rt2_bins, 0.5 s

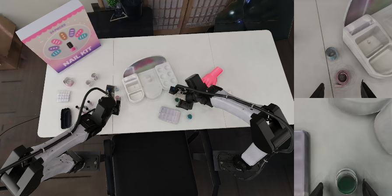R 314 -120 18, 11 45 -89, 95 -31 -4, 53. L 311 219 84, 74 -17 -65, -22 -97 -1, 47. Camera 51 46 898, 31 1 -95, 0 -100 -1

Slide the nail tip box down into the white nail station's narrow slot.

0 80 116 146 137 124 126 1 128 128 128 128 128 128 123
